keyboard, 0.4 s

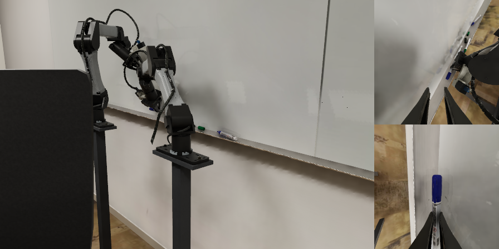R -149 277 1582, 23 79 57, 61 -57 55, 13. L -226 83 1659, 76 64 -10, -29 20 -93, 28. Camera 330, 0 22 98, 100 0 0

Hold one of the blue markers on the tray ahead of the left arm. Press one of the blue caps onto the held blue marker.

R> x13 L> x1
